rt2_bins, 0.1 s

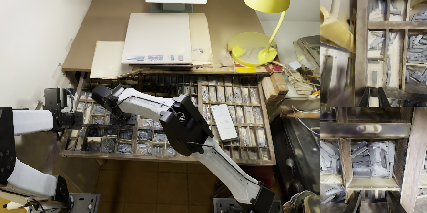R 337 135 1, 30 -1 -95, 0 -100 1, 39. L 313 339 32, 52 12 -85, 4 -99 -11, 15. Camera -104 -12 736, 58 1 -82, 3 -100 1

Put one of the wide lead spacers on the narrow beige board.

0 128 128 126 128 128 128 152 129 128 127 129 128 127 215
